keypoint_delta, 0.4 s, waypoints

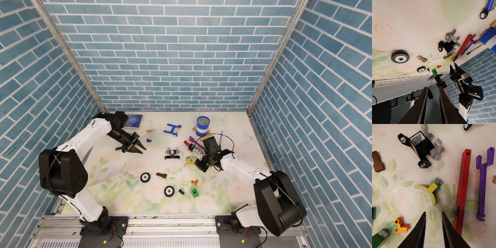R 73 743 338, -41 86 29, 58 0 82, 29. L -217 642 356, 63 76 -15, 64 -40 66, 21. Camera 801, 1 77 64, 100 -1 0

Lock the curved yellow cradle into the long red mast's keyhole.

R490544509504501505499500497 L500500500497502497503498503
